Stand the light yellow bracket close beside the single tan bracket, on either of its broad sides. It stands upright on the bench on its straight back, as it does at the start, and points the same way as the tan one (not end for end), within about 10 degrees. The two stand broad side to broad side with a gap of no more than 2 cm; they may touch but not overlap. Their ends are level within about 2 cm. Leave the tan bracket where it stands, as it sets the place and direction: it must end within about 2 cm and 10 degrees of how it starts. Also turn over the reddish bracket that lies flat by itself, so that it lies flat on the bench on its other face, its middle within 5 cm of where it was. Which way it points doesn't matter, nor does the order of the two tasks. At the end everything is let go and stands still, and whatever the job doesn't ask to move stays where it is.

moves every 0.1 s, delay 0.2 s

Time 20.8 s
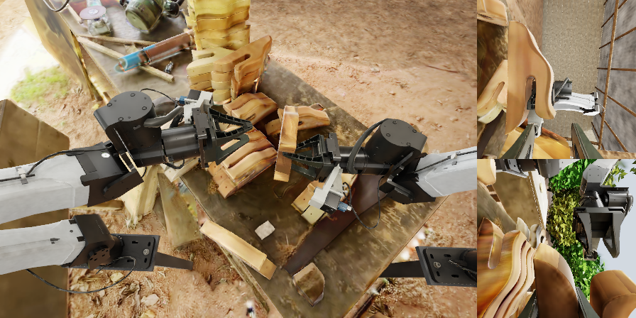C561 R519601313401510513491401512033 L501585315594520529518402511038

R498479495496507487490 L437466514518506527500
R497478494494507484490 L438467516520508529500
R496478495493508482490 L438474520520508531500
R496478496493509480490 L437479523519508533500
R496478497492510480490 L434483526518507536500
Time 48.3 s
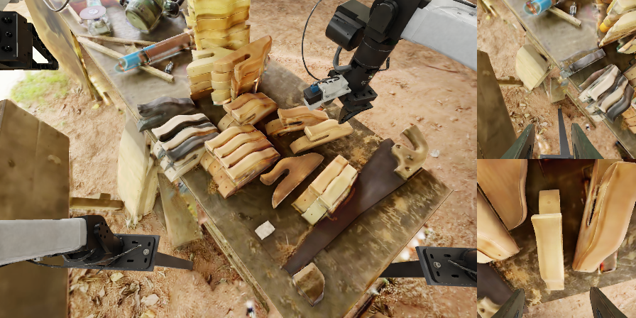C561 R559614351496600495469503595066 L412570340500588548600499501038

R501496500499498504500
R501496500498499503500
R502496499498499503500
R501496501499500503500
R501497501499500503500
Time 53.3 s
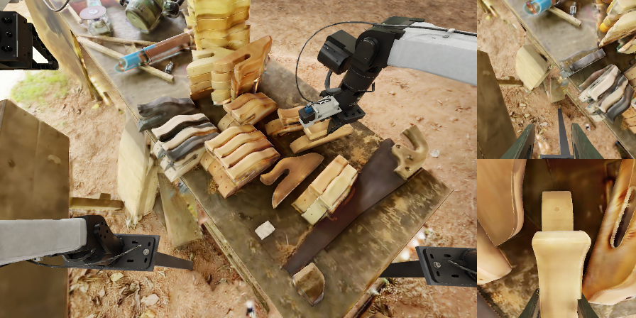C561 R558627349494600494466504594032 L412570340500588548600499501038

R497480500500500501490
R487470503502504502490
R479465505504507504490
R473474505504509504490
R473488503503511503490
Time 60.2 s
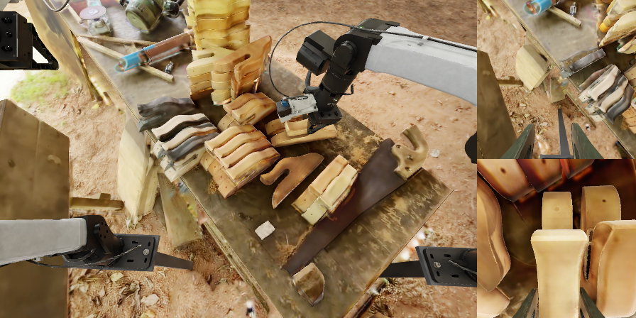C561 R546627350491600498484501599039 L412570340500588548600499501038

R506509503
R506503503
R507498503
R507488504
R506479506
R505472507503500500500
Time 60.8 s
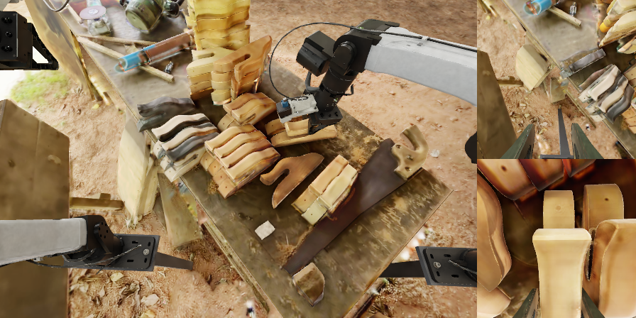C561 R547625349493600497484502599039 L412570340500588548600499501038

R506470506503500501500
R507467502505500503540
R506462501508500506540
R507460497509500506532
R506458497509500507514
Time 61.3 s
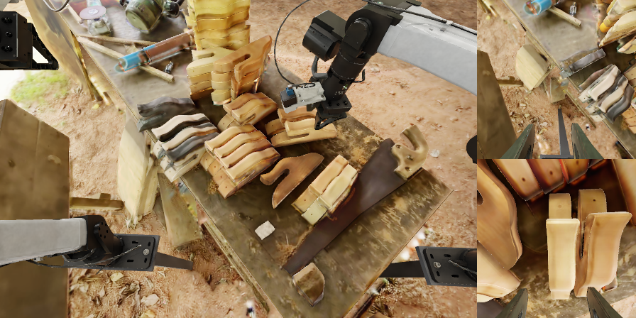C561 R547615349491600499484499599078 L412570340500588548600499501038

R506472498506500504506
R505487500503500502500
R504497502
R504499502
R504498502
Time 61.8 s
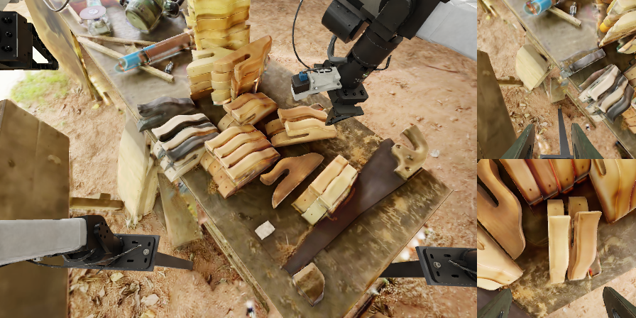C561 R548604348484599506484491598092 L412570340500588548600499501038

R504498502
R503498502
R503497502
R503496502
R503497503
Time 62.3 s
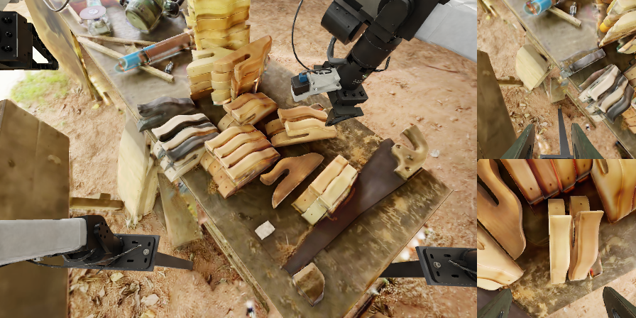C561 R548605348485599506484491598092 L412570340500588548600499501038

R503497503
R503496503
R503497502
R503497502
R503497502
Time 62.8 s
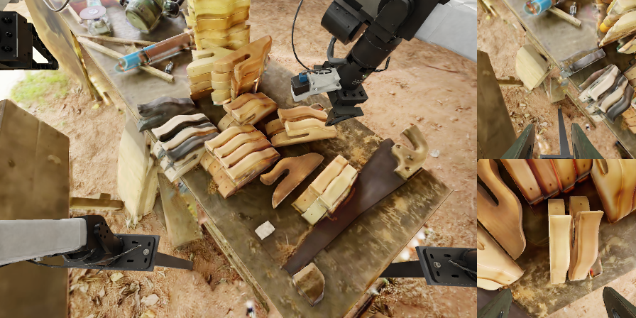C561 R548605348484599506484491598092 L412570340500588548600499501038

R503496503
R503496503
R503496503
R503496503
R503496503
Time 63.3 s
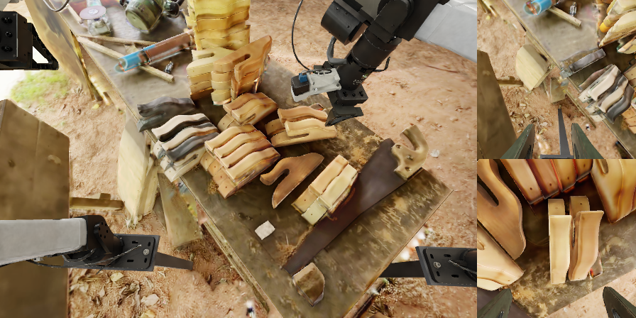C561 R548605348485599506484491598092 L412570340500588548600499501038

R503496502
R503496502
R502496502
done
